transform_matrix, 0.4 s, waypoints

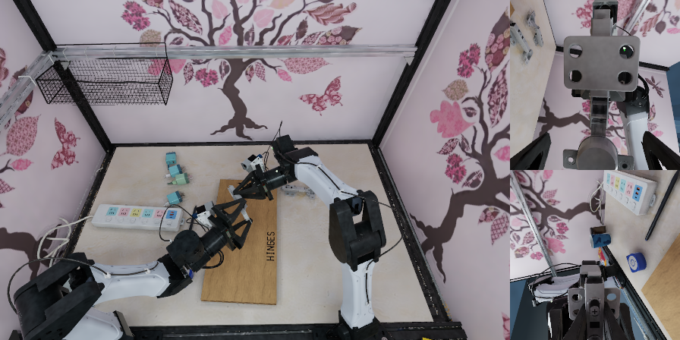R 344 -6 217, -25 93 -26, -1 -27 -96, 16. L 276 -25 222, 70 -71 6, 9 18 98, 89. Camera -118 -52 883, 63 0 -77, -2 -100 -1
right matrix: 0.967 -0.008 -0.254 0.344 0.242 -0.268 0.932 -0.006 -0.075 -0.963 -0.257 0.217; gripper: 0.016
left matrix: 0.708 0.091 0.700 0.276 0.680 0.178 -0.711 -0.025 -0.189 0.980 0.064 0.222; gripper: 0.089

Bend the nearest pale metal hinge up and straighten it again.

right matrix: 0.965 -0.047 -0.257 0.348 0.237 -0.252 0.938 -0.007 -0.109 -0.967 -0.232 0.220; gripper: 0.000
left matrix: 0.746 0.075 0.662 0.236 0.639 0.197 -0.743 0.007 -0.186 0.977 0.100 0.224; gripper: 0.090
